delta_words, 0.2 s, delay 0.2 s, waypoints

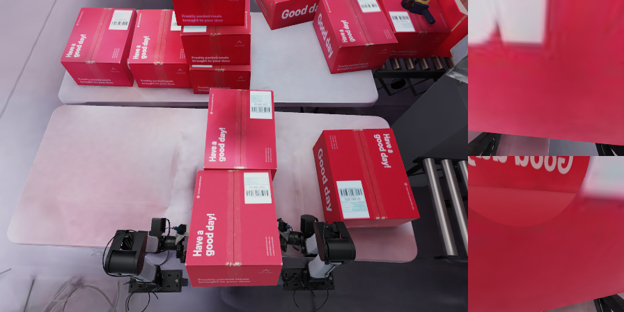R 144 1209 193, -96 25 15, 21 22 95, 94. L -139 1199 155, 98 21 1, 9 -38 -92, 95. Camera 1248, 1 91 42, 100 -1 0

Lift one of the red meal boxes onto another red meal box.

R left 5 up 29 near 3 ccw 4 tipleft 7 open 1 L right 4 up 22 away 28 tipaway 6 tipright 4
